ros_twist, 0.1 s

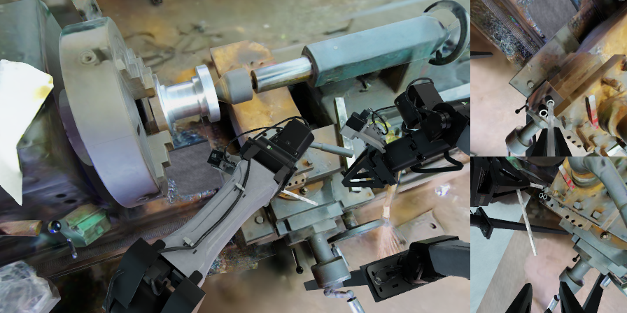R 213 -207 278, 5 70 -71, 51 -63 -59, 29. L 282 -27 224, 27 -2 -96, 74 -64 22, 7. Camera 67 93 893, 39 -12 -91, -30 -95 0

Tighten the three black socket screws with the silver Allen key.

right_twist: {linear: {x: 0.000, y: 0.000, z: 0.000}, angular: {x: 0.00, y: 0.00, z: 0.00}}
right_gripper: {position: 0.030}
left_twist: {linear: {x: 0.000, y: 0.000, z: 0.000}, angular: {x: 0.00, y: 0.00, z: 0.00}}
left_gripper: {position: 0.000}
